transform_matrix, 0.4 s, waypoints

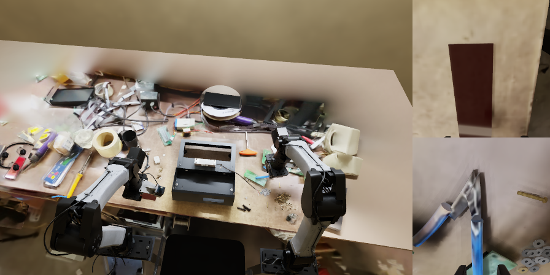R 335 -249 48, -5 6 -100, -96 -28 3, 25. L 195 297 44, -2 1 -100, -100 8 2, 49. Camera -97 11 971, 54 3 -84, 9 -100 2
right matrix: 0.273 -0.961 -0.053 0.335 -0.959 -0.276 0.061 -0.249 -0.073 0.035 -0.997 0.048; gripper: 0.025
left matrix: -0.082 -0.996 -0.021 0.195 -0.997 0.082 0.013 0.297 -0.011 0.022 -1.000 0.044; gripper: 0.049

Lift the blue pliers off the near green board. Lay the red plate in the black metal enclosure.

right matrix: 0.273 -0.961 -0.032 0.339 -0.959 -0.275 0.063 -0.252 -0.069 0.013 -0.998 0.012; gripper: 0.024
left matrix: -0.075 -0.997 -0.011 0.201 -0.997 0.075 0.004 0.298 -0.003 0.011 -1.000 0.011; gripper: 0.048
